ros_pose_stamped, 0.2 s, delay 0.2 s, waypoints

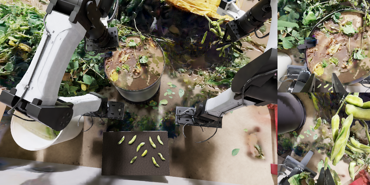R 285 -268 393, 1 20 -98, 53 -83 -17, 3. L 201 164 427, 14 -4 -99, 17 -98 6, 30. Camera -71 5 927, 22 7 -97, 9 -99 -6
right_pose: {position: {x: 0.2850, y: -0.2683, z: 0.3930}, orientation: {x: -0.956, y: -0.276, z: -0.034, w: 0.096}}
right_gripper: {position: 0.0028}
left_pose: {position: {x: 0.2011, y: 0.1642, z: 0.4267}, orientation: {x: 0.993, y: 0.088, z: 0.070, w: 0.026}}
left_gripper: {position: 0.0298}

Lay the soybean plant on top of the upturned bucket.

right_pose: {position: {x: 0.2609, y: -0.2323, z: 0.4040}, orientation: {x: -0.956, y: -0.277, z: -0.026, w: 0.089}}
right_gripper: {position: 0.0000}
left_pose: {position: {x: 0.2104, y: 0.1571, z: 0.4158}, orientation: {x: 0.991, y: 0.129, z: 0.037, w: 0.018}}
left_gripper: {position: 0.0304}
